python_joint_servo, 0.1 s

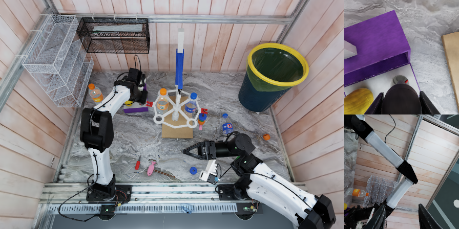R joints 41 43 23 28 -54 -102, 97 -41 291, -9 99 9, -31 -11 94, 41. L joints -14 116 94 -44 0 0, 471 182 97, 41 -10 -91, -25 -97 0, 44. Camera -130 20 947, 50 -1 -86, -1 -100 1
right.servo_j([0.714, 0.745, 0.398, 0.480, -0.941, -1.787])
right.gripper.move(0.041)
left.servo_j([-0.242, 2.028, 1.644, -0.760, 0.005, 0.002])
left.gripper.move(0.044)

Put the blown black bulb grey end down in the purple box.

right.gripper.move(0.042)
left.servo_j([-0.238, 2.037, 1.620, -0.720, 0.009, 0.005])
left.gripper.move(0.037)
